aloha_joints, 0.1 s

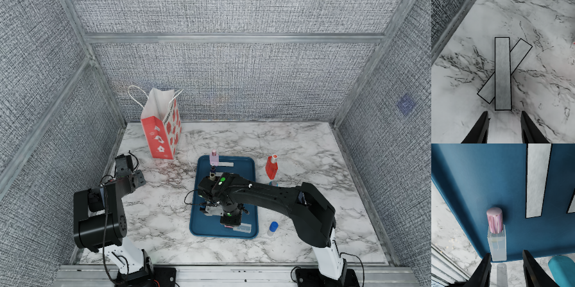R joints 60 119 93 -73 5 -19, 192 -1 65, 1 -18 -98, 98 -19 4, 36. L joints 16 96 45 -3 -7 -10, 368 430 38, 52 27 -81, 47 -88 1, 37. Camera -119 58 896, 63 1 -78, 1 -100 -1
[0.284, 1.683, 0.784, -0.058, -0.119, -0.177, 0.39, 1.049, 2.073, 1.623, -1.267, 0.093, -0.324, 0.38]

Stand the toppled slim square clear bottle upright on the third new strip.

[0.284, 1.683, 0.784, -0.058, -0.119, -0.177, 0.38, 1.055, 2.092, 1.579, -1.259, 0.067, -0.340, 0.37]
